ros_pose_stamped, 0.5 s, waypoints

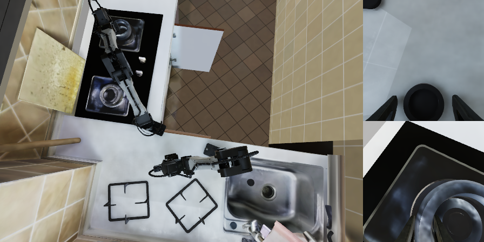R -450 -674 72, -45 -44 -78, -70 71 0, 24. L 172 -35 17, 27 -41 -87, -83 -56 1, 71. Camera 53 3 1070, -14 -6 -99, -38 92 0
right_pose: {position: {x: -0.4503, y: -0.6736, z: 0.0716}, orientation: {x: 0.358, y: -0.872, z: 0.127, w: 0.308}}
right_gripper: {position: 0.0244}
left_pose: {position: {x: 0.1723, y: -0.0349, z: 0.0172}, orientation: {x: 0.854, y: -0.454, z: 0.222, w: 0.122}}
left_gripper: {position: 0.0713}

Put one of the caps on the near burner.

right_pose: {position: {x: -0.4502, y: -0.6719, z: 0.0659}, orientation: {x: 0.359, y: -0.874, z: 0.124, w: 0.303}}
right_gripper: {position: 0.0000}
left_pose: {position: {x: 0.1729, y: -0.0352, z: 0.0171}, orientation: {x: 0.854, y: -0.453, z: 0.224, w: 0.121}}
left_gripper: {position: 0.0315}
